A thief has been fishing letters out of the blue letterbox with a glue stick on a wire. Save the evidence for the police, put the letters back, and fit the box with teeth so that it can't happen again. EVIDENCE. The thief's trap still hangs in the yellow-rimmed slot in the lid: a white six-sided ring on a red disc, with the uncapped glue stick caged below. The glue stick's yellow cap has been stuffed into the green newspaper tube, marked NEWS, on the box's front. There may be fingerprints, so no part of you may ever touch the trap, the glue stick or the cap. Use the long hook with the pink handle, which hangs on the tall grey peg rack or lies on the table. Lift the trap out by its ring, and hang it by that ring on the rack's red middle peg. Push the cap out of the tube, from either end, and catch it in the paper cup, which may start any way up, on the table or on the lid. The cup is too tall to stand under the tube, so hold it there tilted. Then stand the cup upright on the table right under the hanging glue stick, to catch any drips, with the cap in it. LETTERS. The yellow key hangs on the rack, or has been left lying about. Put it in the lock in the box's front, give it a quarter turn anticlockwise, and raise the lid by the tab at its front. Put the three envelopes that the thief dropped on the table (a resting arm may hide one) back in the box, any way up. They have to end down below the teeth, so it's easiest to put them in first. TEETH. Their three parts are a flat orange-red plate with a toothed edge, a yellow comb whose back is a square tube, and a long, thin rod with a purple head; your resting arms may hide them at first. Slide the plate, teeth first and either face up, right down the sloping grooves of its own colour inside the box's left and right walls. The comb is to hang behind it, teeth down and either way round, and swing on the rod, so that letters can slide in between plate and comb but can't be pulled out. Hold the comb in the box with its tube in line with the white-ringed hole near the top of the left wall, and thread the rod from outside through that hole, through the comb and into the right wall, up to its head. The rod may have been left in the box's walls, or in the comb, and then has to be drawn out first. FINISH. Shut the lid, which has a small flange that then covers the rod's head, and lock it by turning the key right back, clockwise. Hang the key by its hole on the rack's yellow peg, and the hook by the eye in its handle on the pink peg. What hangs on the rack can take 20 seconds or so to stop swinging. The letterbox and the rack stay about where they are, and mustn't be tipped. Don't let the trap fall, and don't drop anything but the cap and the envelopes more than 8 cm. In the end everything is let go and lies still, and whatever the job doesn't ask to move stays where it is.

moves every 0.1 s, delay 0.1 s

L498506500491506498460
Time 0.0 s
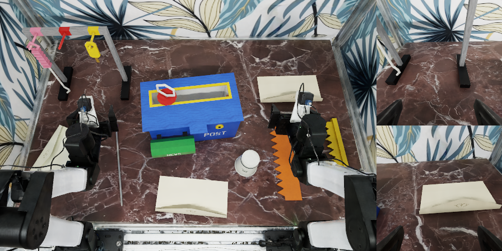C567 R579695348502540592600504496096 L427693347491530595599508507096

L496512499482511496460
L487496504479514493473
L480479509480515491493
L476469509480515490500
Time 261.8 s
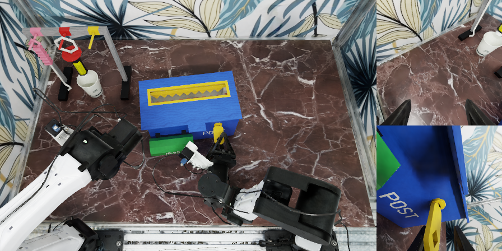C567 R524691321515508598531405503037 L426671307437564544557500582073

R497503502
R498503502500498499464
R499501501500499500464
R500500501501500500486
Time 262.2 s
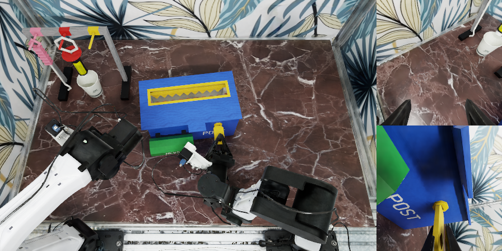C567 R523692321514508599530405504010 L426671307437564544557500582073

R500500500500500500495
R500500500500500500495
R500500500500500500495
R500503500499500501495
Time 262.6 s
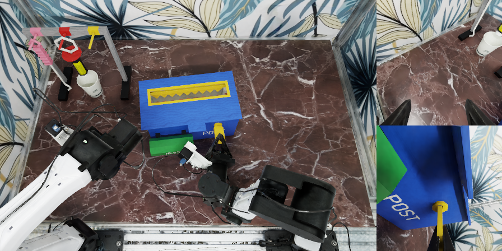C567 R523692322514508599531405503006 L426671307437564544557500582073

R500506499499500502495
R500509499497499514495
R500512499494499524495
R499511498492499538495
R497510497490498547495
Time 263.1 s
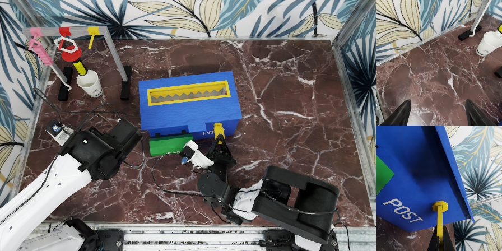C567 R523692322513510599546411503006 L426671307437564544557500582073

R495508497490498553495
R494506498490497556495
R493503498490497558495
R491501498491496560495
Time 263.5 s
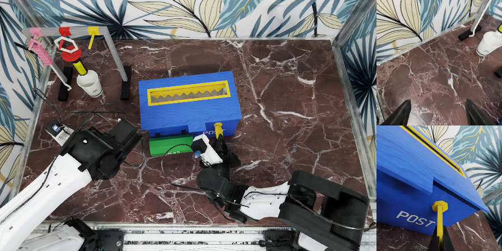C567 R523691322505520598582444507006 L426671307437564544557500582073

R491499498491496560495
R491497498492496560495
R495498498493496549495
R499500499494497538495
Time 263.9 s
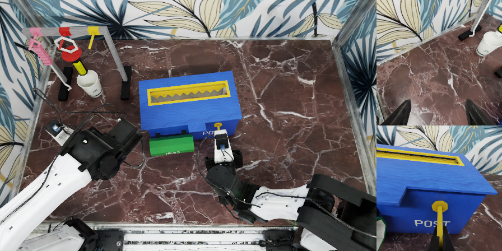C567 R523691322492525597599494509006 L426671307437564544557500582073

R499500499496498525495
R499500499497498515495
R499500499498499509495
R499500499498499508495
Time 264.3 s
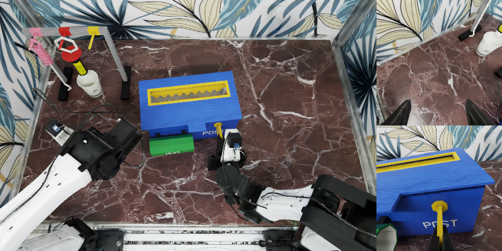C567 R524691322486525596598516511006 L426671307437564544557500582073

R499500499498499507495
R499500499498499507495
R499500499498499507495
R499500499498499507495
R500501499499500499495
R502501499499500492495
R504501499500501488495
R505502499500502486495
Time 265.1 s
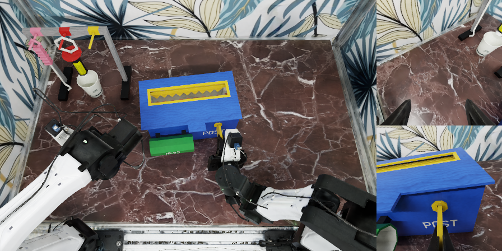C567 R524691322485525596598515511006 L426671307437564544557500582073

R508502489499503489495
R512503478499505492495
R509502467499502495495
R507501460499500497495
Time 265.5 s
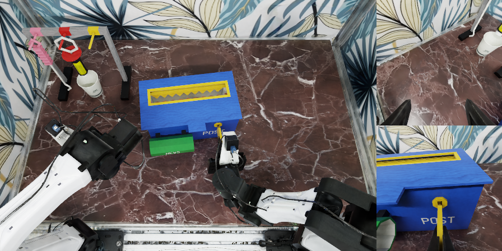C567 R524691318488526596599507511006 L426671307437564544557500582073

R506500472
R509500486
R514502497500505498495
R513503499500505498495
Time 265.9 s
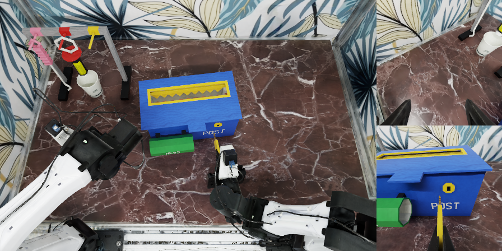C567 R522691310483527595599507516006 L426671307437564544557500582073

R512502500501504499495
R511501500501504499495
R509500500501503499495
R505497500
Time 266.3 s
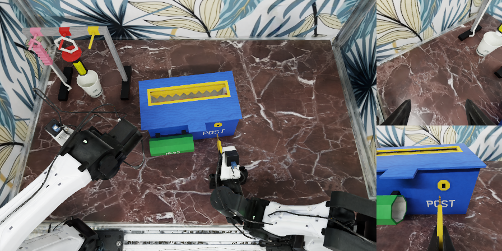C567 R524692309486527595599505513006 L426671307437564544557500582073

R503498500
hold
hold
hold
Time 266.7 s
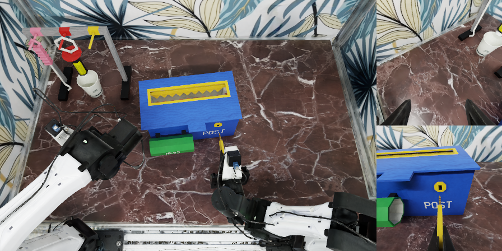C567 R525691309487526596599505512006 L426671307437564544557500582073

hold
hold
R481492483497489515495 L511499503497515504479
R464484466493479530495 L522498505495529509479
R452482451487468538495 L532498504494541512488
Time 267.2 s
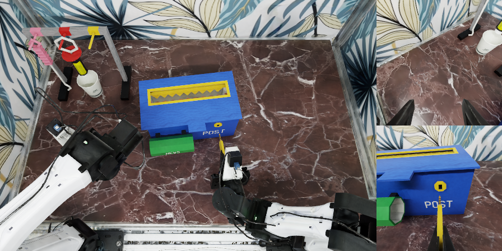C567 R524690308483526595598511515006 L427671307439564547562502578059

R446483445483461539495 L537496503495546513500
R451493452476458532495 L539496502495547514500
R454500457471456525495 L541496502496548515500
R466495473475465520495 L543497501497548516500
